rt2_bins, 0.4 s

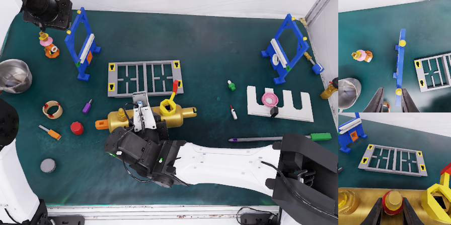R 282 51 113, 89 9 -46, 13 -99 6, 29. L 499 272 220, 47 -4 -88, -15 -99 -4, 23. Camera -14 21 724, 44 -5 -90, -2 -100 5

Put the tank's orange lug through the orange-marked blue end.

0 128 128 128 128 128 128 255 130 127 126 129 129 128 193
